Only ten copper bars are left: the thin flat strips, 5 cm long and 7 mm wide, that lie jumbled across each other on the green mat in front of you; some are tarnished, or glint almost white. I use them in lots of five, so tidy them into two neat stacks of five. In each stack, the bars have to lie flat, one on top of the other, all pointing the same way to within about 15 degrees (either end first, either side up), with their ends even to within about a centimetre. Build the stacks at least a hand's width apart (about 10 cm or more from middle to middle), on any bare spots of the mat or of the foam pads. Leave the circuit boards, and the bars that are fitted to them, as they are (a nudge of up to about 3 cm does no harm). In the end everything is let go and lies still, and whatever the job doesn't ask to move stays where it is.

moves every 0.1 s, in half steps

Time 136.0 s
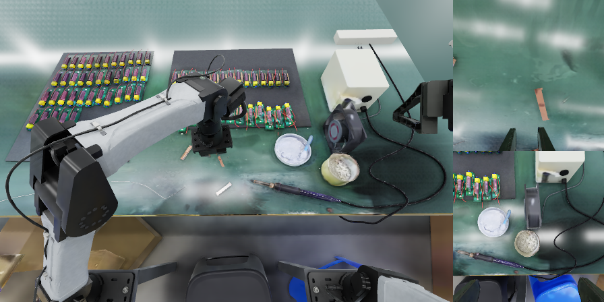C564 R580570297503588547600497499092 L487636313498600499598502518021

L536500501506444498500
L521492506506466498500
L515484509506484498500
L515484509506492498500
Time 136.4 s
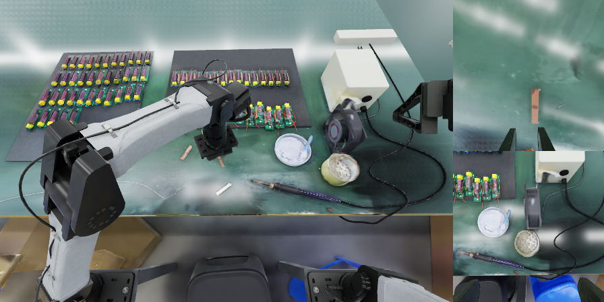C564 R580570297503588547600497499092 L489637312498600498593503536021

L513484507506498498500
L513486507
L510490503
L506492504
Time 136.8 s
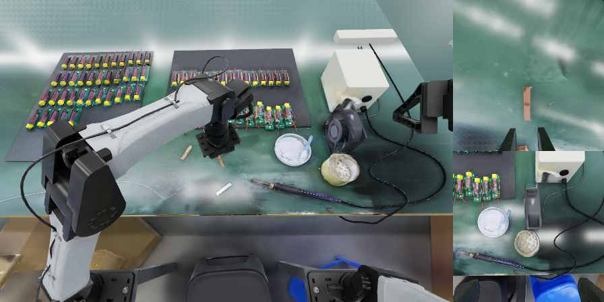C564 R580570297503588547600497499092 L491635313499600500593500537021

hold
hold
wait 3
L498516502
L498532502
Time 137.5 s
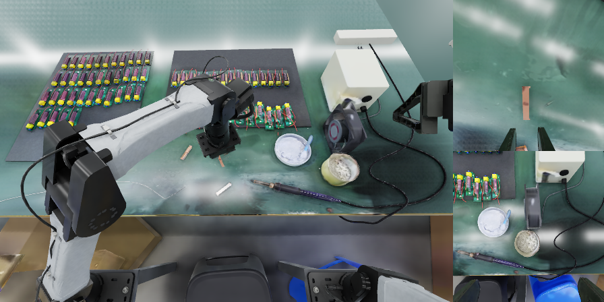C564 R580570297503588547600497499092 L491635314500600502593499537021

L496544498
L487556489496500506500
L485552487494500506500
L485544487494500506500
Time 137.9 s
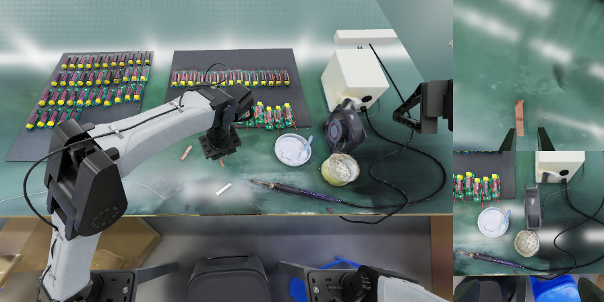C564 R580570297503588547600497499092 L492640314501600503593498537021

L487530487494500504500
L489524487494500504500
L489522489494500504500
L489522489494500504500
